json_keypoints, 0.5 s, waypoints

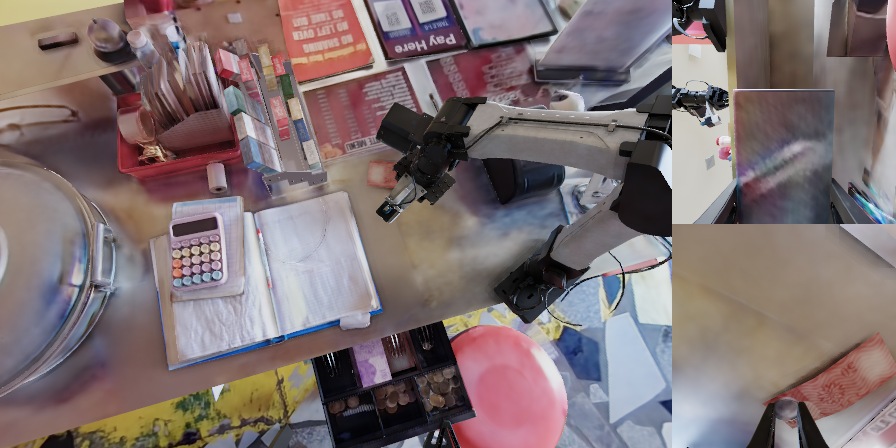R 284 -293 210, 1 2 -100, 99 10 2, 18. L -124 -61 31, 75 -67 -2, -2 1 -100, 60. Camera 154 4 910, 24 -18 -95, -62 -79 -1
{"right": {"points": [282.7, -295.9, 329.8, 265.6, -294.9, 209.5, 303.1, -291.0, 210.1]}, "left": {"points": [-213.4, 19.1, 33.7, -124.6, -60.2, -9.1, -123.3, -61.4, 71.2]}}

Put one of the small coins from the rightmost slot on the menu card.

{"right": {"points": [445.1, -391.5, 318.4, 430.5, -386.4, 198.3, 462.2, -397.5, 198.6]}, "left": {"points": [-213.4, 19.1, 33.7, -124.5, -60.2, -6.4, -123.3, -61.3, 68.6]}}
